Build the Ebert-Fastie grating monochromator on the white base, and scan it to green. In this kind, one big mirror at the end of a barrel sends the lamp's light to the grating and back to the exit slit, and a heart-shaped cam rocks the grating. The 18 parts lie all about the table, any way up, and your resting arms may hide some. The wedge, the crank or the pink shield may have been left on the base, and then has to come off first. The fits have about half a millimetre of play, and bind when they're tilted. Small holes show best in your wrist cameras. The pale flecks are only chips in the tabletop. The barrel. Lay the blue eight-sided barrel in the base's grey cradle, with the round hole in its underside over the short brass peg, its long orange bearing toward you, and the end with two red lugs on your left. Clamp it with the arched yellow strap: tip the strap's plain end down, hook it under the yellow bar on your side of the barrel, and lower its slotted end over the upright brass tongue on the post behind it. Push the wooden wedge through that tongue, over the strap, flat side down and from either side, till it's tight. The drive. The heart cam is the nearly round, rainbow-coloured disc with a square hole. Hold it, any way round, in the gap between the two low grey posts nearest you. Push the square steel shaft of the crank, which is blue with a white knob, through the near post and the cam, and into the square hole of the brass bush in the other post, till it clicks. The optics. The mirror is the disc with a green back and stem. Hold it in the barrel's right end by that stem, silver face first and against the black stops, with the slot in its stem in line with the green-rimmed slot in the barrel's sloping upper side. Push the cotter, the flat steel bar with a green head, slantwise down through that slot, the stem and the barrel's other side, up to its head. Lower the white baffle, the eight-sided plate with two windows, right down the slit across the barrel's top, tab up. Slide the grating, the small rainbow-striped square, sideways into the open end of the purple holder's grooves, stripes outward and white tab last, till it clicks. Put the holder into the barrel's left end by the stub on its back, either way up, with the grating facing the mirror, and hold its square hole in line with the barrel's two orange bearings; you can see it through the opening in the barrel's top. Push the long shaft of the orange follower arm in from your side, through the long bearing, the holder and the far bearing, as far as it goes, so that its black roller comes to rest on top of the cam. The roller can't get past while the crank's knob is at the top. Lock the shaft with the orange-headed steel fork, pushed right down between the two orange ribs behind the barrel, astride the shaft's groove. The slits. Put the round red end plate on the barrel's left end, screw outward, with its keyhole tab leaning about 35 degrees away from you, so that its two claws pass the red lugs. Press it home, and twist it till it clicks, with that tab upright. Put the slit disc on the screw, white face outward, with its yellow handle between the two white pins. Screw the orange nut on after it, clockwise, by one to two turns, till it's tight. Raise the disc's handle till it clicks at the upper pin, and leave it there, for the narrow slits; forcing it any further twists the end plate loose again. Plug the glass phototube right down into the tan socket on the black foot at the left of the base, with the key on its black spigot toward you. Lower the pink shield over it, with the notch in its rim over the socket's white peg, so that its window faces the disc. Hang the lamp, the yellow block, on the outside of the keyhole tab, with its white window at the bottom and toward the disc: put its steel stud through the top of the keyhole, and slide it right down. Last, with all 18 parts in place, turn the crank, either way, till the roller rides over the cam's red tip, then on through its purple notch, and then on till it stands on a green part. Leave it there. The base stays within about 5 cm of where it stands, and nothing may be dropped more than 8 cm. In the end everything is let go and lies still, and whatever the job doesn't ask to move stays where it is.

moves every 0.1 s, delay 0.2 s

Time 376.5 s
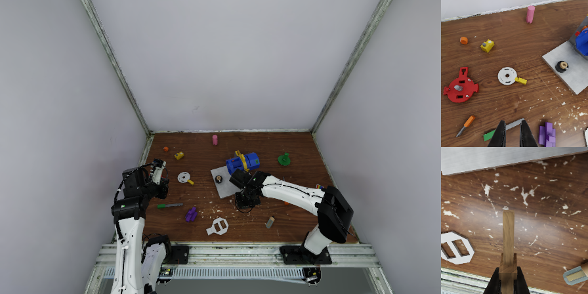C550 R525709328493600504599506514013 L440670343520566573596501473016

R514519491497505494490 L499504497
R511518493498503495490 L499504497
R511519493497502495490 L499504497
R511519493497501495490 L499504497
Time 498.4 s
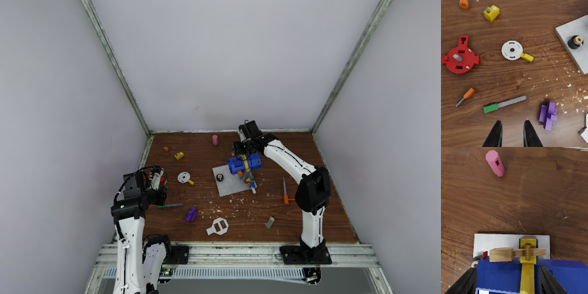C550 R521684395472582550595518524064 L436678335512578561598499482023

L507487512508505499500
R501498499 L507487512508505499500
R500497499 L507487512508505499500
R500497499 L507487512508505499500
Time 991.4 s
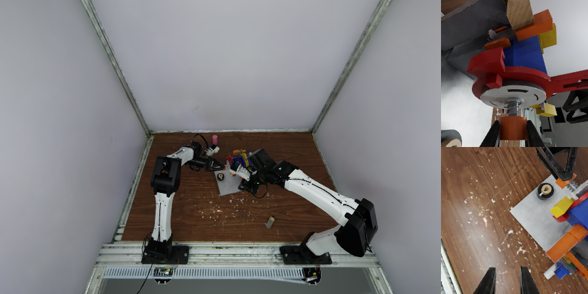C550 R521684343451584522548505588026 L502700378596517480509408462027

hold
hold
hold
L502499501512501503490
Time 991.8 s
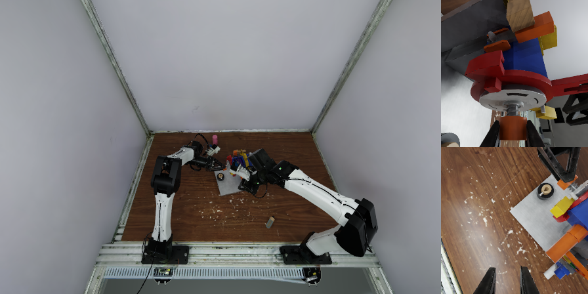C550 R521684343451584522548505588026 L503700378596517480509407463027

L503499502523502507490
L503499502532502509490
L503500503537501510490
L503501503539501510490
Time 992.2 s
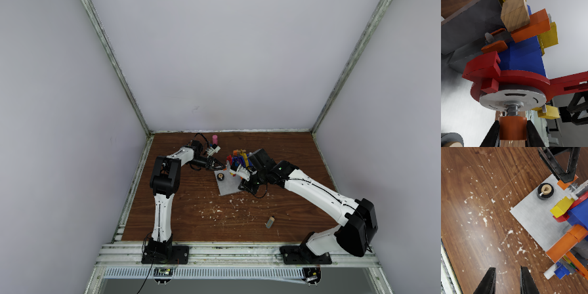C550 R521684343451584522548505588026 L503700378596523481512412454027

L504500504540501510490
L504500504540501509490
L504500503540502509490
L504500503540502509490
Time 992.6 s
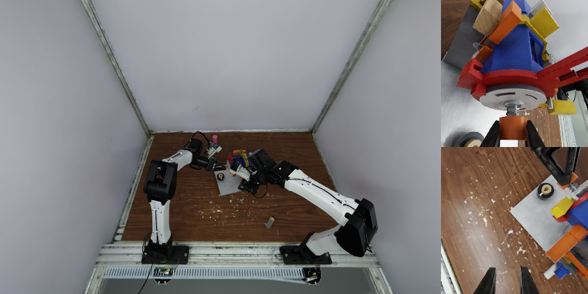C550 R521684343451584522548505588026 L503701378592539493521436426027

L505500504540502509490
L505499504540502509490
L505499504540502509490
L505499504540502510490
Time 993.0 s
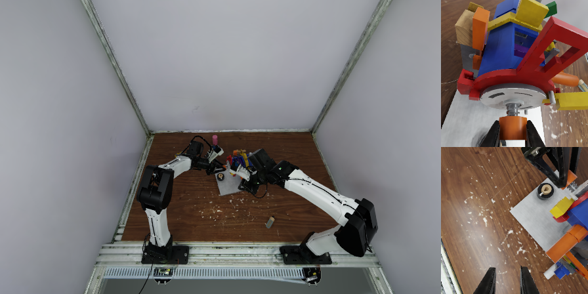C550 R521684343451584522548505588026 L503701378587548509526470408026

L505499504540502510490
L505499505540502510490
L505498504540503510490
L505498504540503510490
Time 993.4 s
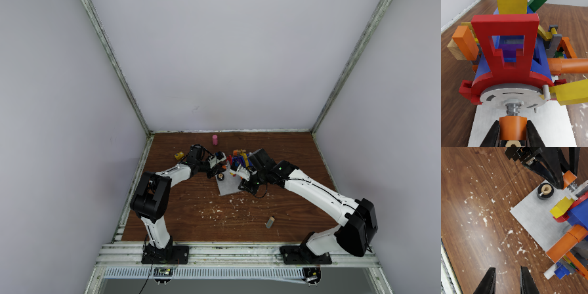C550 R521684343451584522548505588026 L503701379582550528527509404026

L505498504540502510490
L505498504540502510490
L505498504540502510490
L505497504540501511490
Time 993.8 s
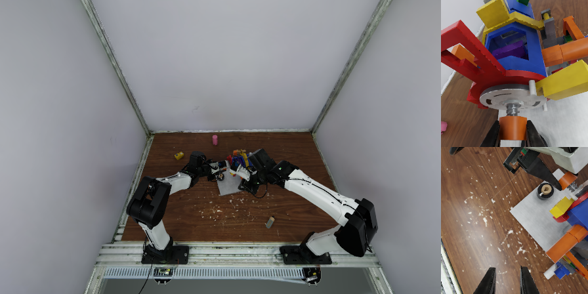C550 R521684343451584522548505588026 L503701379578544544523546414026

L504497503541501511490
L504497503541501511490
L505498503541501510490
L506497503530502507490
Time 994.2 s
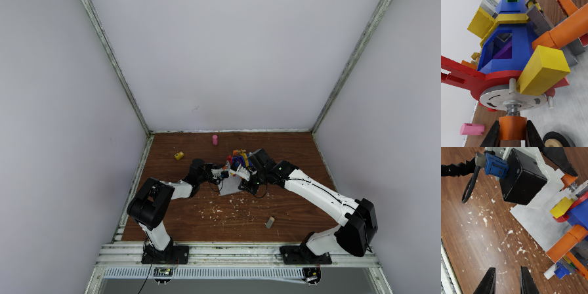C550 R521684343451584522548505588026 L502701379574533559516576437026

L505497503520501504490
L505498503511501502490
L505498502507501501490
L505498502506501500490
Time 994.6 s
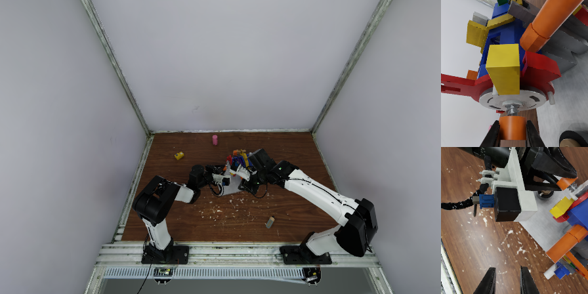C550 R521684343451584522548505588026 L503701379572523565509590458026

L505498502505501500490
L505498503505501500490
L505499503504501499490
L505498502504500499490
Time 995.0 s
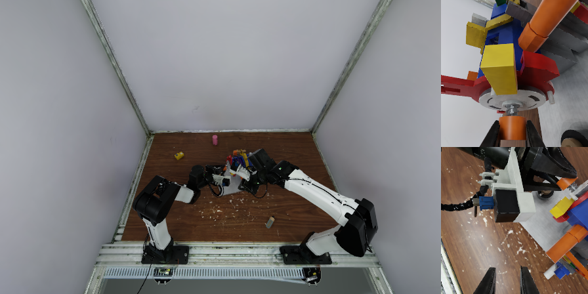C550 R521684343451584522548505588026 L503701379572523565507591460026

L505498502504500499490
L505498502504500499490
L505499503504501499490
L505499503504501499490
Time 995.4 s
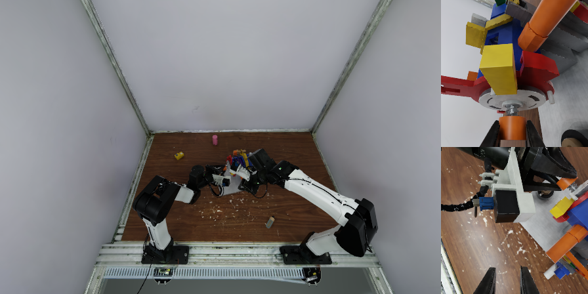C550 R521684343451584522548505588026 L503700379572523565507591460026

L504498502503501499525
L504499502503501499525
L504499502503501499517
L500501504
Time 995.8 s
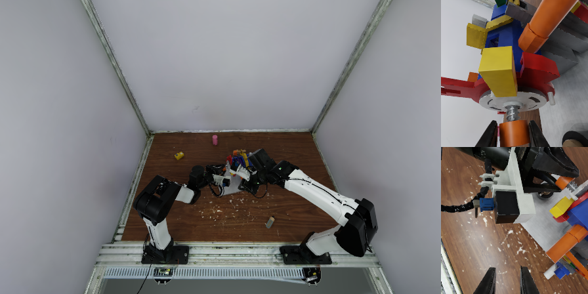C550 R521684343451584522548505588026 L503700379573521565507592461041

L499502505
L498503505
L498504505
L498504505
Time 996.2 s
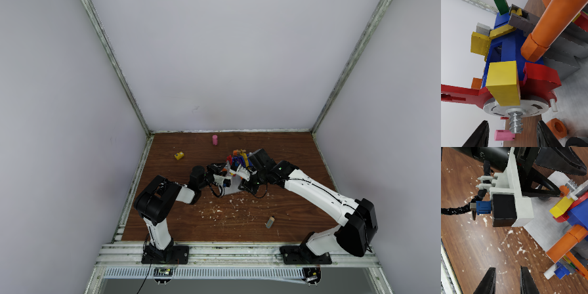C550 R521684343451584522548505588026 L504699379574520564508592463050

L498504505
L498504505
L498503505
L498501505
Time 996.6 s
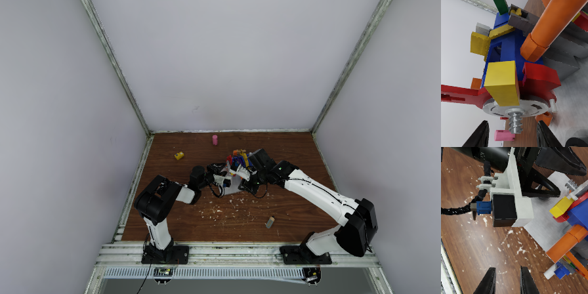C550 R521684343451584522548505588026 L504700379574520564508592463050

L498498504
L499497503
L500497503
L499497503
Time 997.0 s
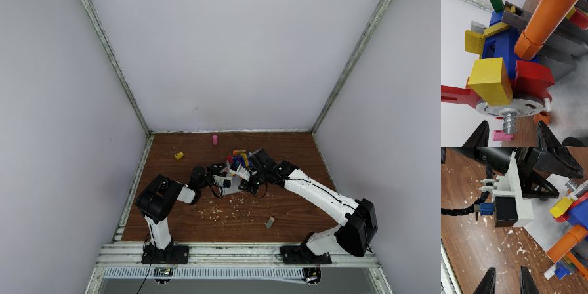C550 R521684343451584522548505588026 L504701379574520564507592463050

L499497503
L499497503
L499498503
L499497503
L499498503
L499498503
L499498503
L500498503
L500498503
L499498502501505497500
L498499502501512494500
L497499501502518492500
L498497499502521490500
L502494494503524489500
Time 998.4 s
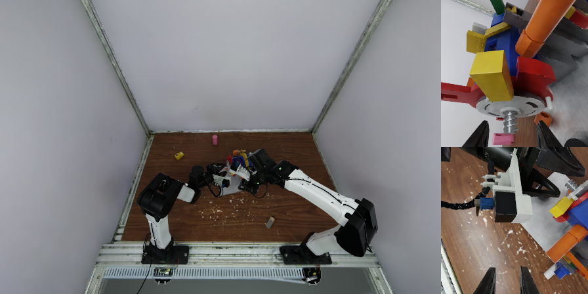C550 R521684343451584522548505588026 L504701380578518561508593463050

L504492492503525488500
L503493491502526488500
L502493490502526489500
L501493490479519484500
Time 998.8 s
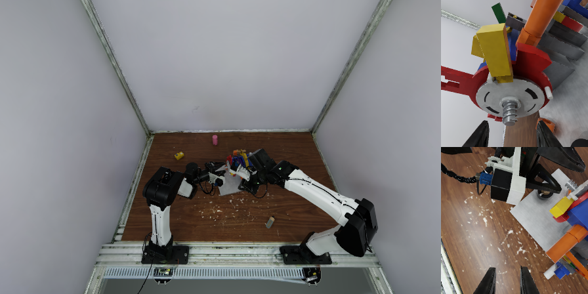C550 R521684343451584522548505588026 L503702382589508544510593464050

L502494489457512481500
L501496491438507479500
L500499495428504479500
L500501498422503479500
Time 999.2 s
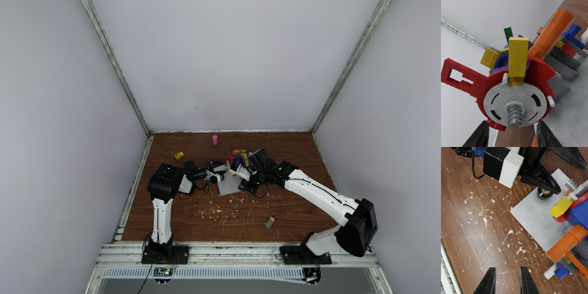C550 R521684343451584522548505588026 L504701380596500529517582446050

L499502499419502479500
L499502500418501479500
L499502501418501479500
L499502501417501479500
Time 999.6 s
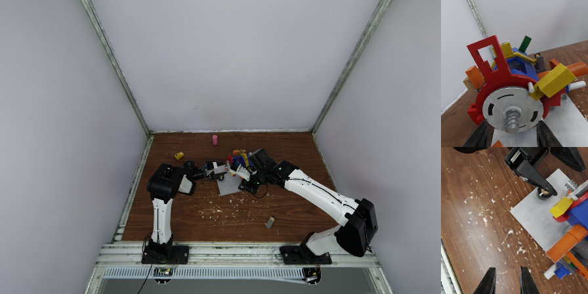C550 R521684343451584522548505588026 L504700379596499526526524406050

L499502501417501479500
L499502501418500479500
L499502501418500479500
L499501501418500479500
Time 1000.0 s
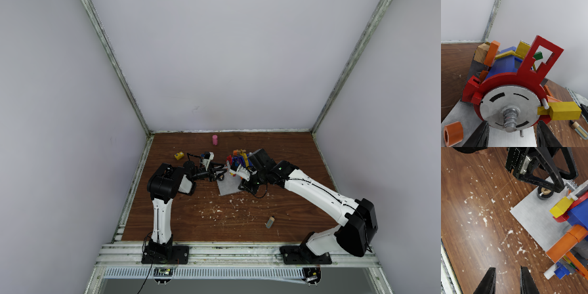C550 R521684343451584522548505588026 L504700378597500526522448417050

L499501501418500479500
L499501501418500479500
L499501501418500479500
L499501501439500485500
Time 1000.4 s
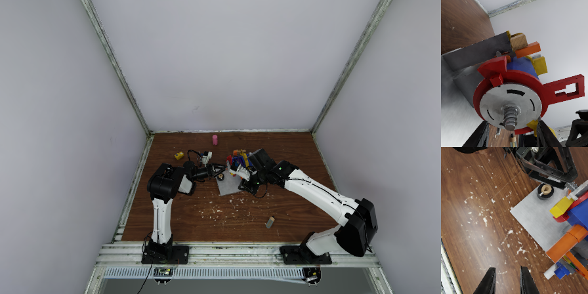C550 R521684343451584522548505588026 L504700377597500526507403477050

L499501501461500491500
L499501501479500495500
L499501501488499498500
L499501501493499499500
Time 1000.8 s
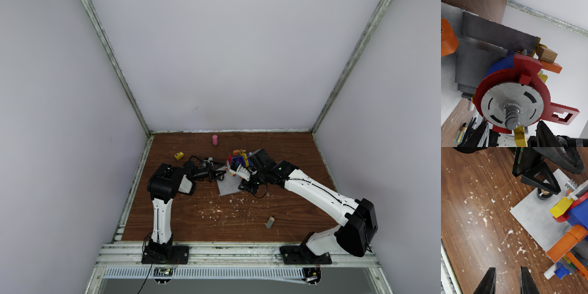C550 R521684343451584522548505588026 L504699377597501525493405530050

L499501501495499499500
L499501501496499500500
L499501501497499500500
L498501502
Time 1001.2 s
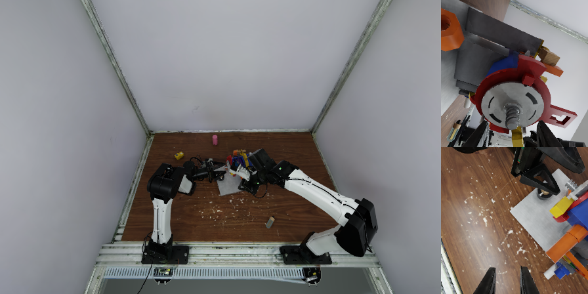C550 R521684343451584522548505588026 L504699377597501525491407536050

L498501501
L499501501
hold
L499501501
L499501501498499500472
L498501501498499500472
L499501501498499500484
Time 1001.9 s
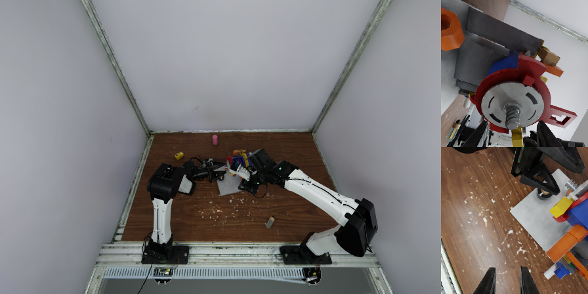C550 R521684343451584522548505588026 L504699377597501525491407536044

hold
hold
hold
hold
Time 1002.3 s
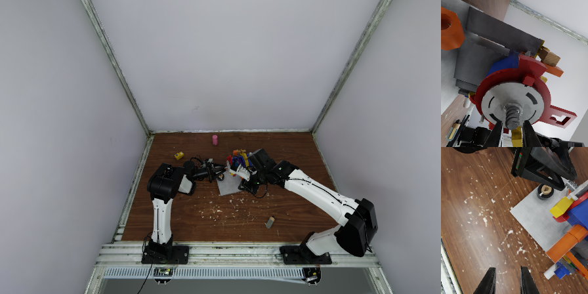C550 R521684343451584522548505588026 L504699377597501525491407537022

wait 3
L500501500520500506500
L501501500542500512500
L501500500561500517500
L501499500572499519500
L501498500577500520500
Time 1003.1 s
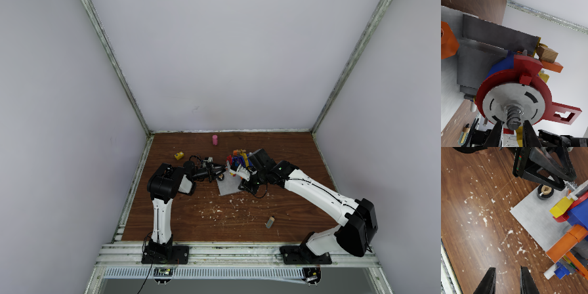C550 R521684343451584522548505588026 L504700377597501525496402519022

L502498500580500521500
L502498500582499521500
L502498500582499522500
L501498501583499522500
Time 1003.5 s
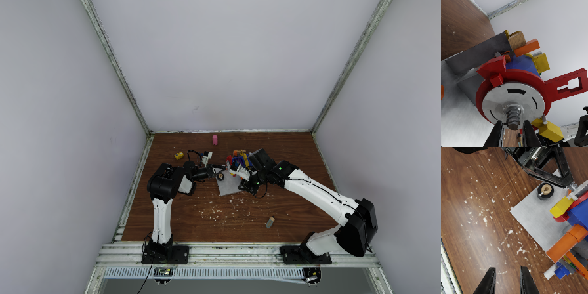C550 R521684343451584522548505588026 L504701377597501526514413452022

L501498501583499522500
L501498501582499522500
L502498501582499521500
L502498501582499521500
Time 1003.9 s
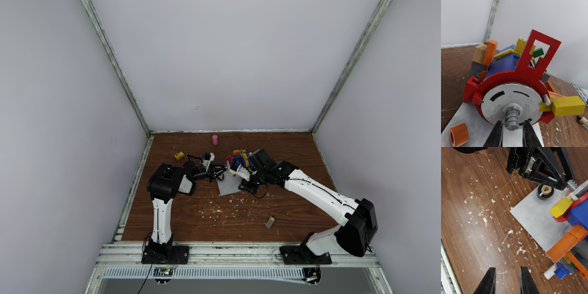C550 R521684343451584522548505588026 L504701378596501526526474407022

L502498501582500521500
L503498501583500522500
L503498501583500522500
L503499501582500521500
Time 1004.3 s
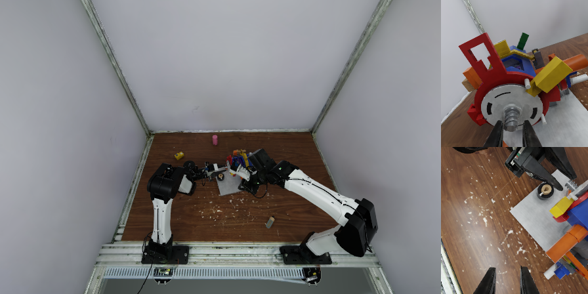C550 R521684343451584522548505588026 L504701379596500526523550416022

L503499501581500521500
L504499501581500521500
L504499501581499521500
L504499501559500516500
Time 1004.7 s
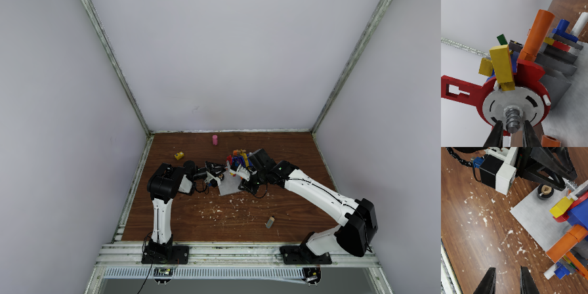C550 R521684343451584522548505588026 L504700380597499526507597476022

L503500501537500510500
L504500501520500505500
L503500501510500503500
L503499501506500501500
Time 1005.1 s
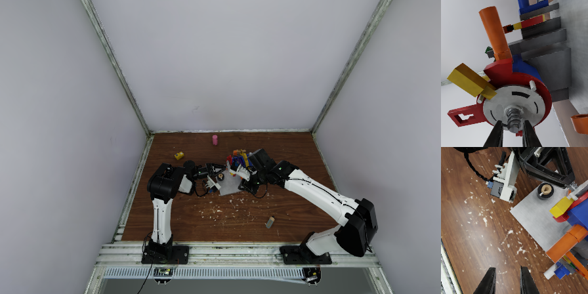C550 R521684343451584522548505588026 L504700380597499526493595530022

L504500501503501501500
L504499501
L504500501
L503500500
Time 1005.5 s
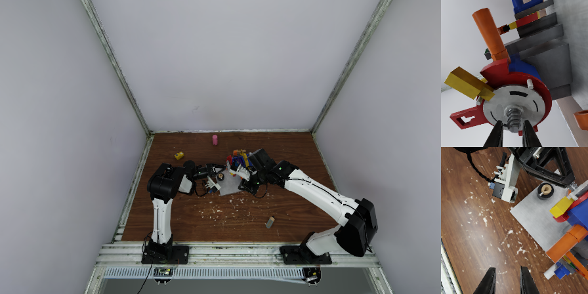C550 R521684343451584522548505588026 L504699380597499526491593535022

L503501500
L503501500
L503501500
L503501500
L503501500500501500528
L503501500500501500528
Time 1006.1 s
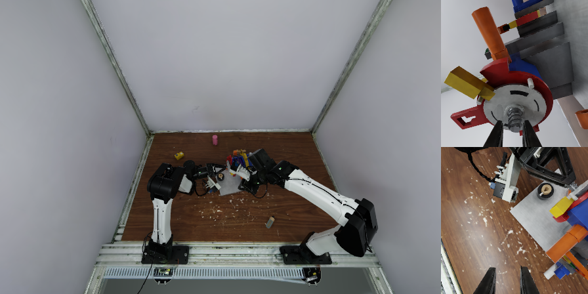C550 R521684343451584522548505588026 L504699380597499526491593536022

L503501499500500500516
L502502499
L502502499
L501502499
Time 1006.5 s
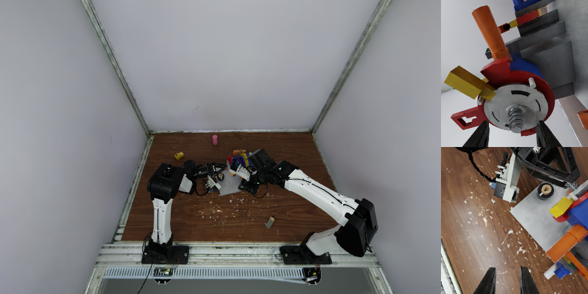C550 R521684343451584522548505588026 L504699380597499525491593537050

L501502499
L501502499
L501502500
L501502500
L501502500
L501502500
L501502500
L501502500
L500502500
L500502500
L500502500
L500502500
L500502500
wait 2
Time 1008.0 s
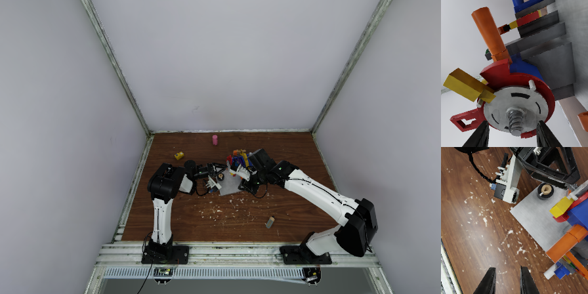C550 R521684343451584522548505588026 L505699380597499525491593537050

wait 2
L500500500478500494500
L500501500456500488500
L500501500438501483500
L500500500428501481500
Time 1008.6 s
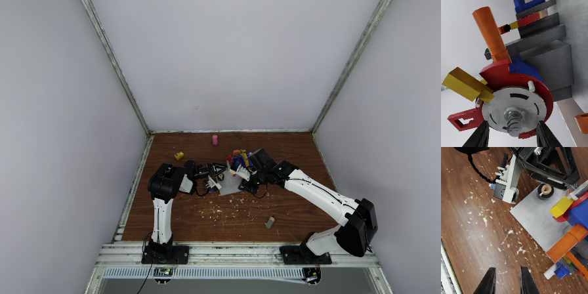C550 R521684343451584522548505588026 L505700380597499526493596529050

L500499500424501480500
L500499500422501479500
L500499500420501478500
L500498500419501478500
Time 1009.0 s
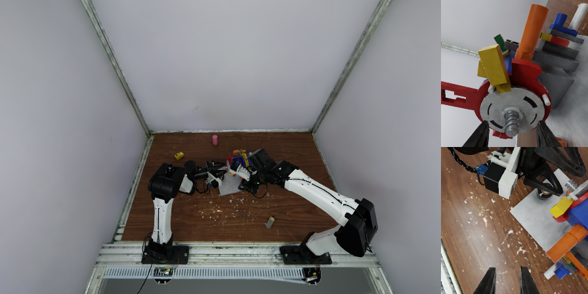C550 R521684343451584522548505588026 L505701380596499526510594466050

L500498499419501478500
L500498499419501478500
L500498499419501478500
L500498499419501478500
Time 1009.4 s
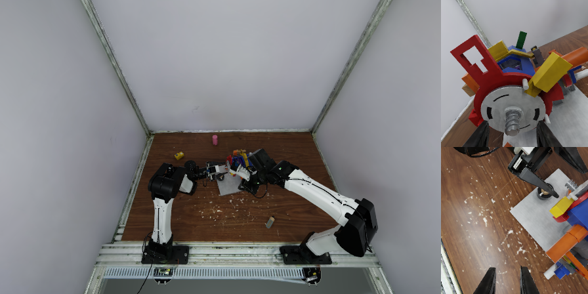C550 R521684343451584522548505588026 L505701380596500527524541412050

L499498499420501478500
L500498499420501478500
L499498499420501478500
L499498499420501478500
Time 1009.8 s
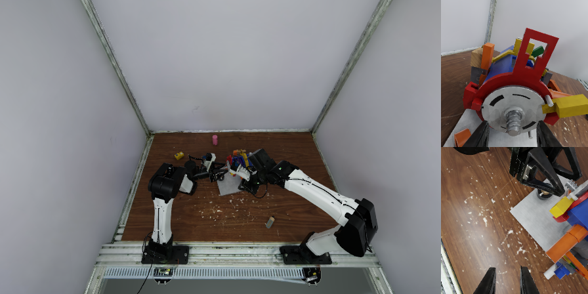C550 R521684343451584522548505588026 L505701379596501527525464410050

L499498499420501479500
L500497499421501479500
L500497499421501479500
L499496499421501478500
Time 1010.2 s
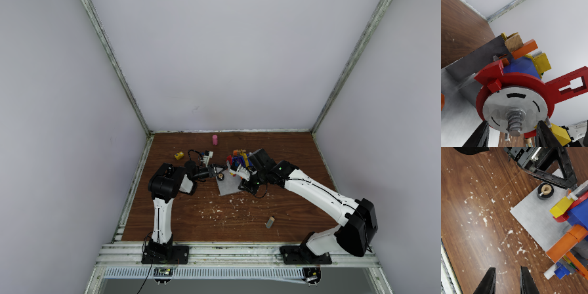C550 R521684343451584522548505588026 L505701378596501526512408462050

L499495499443500484500
L499495500465500490500
L499495500482500495500
L499495500491500497500
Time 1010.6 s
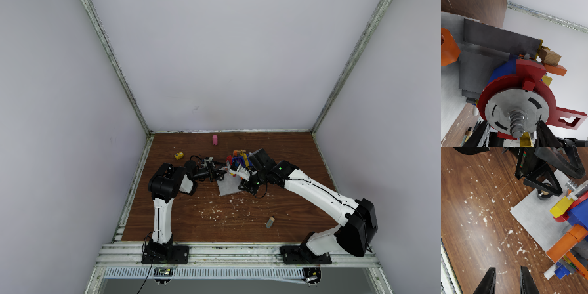C550 R521684343451584522548505588026 L505701378597502526495404527050

L499495500496500498500
L499494500
L499494500
L499494500
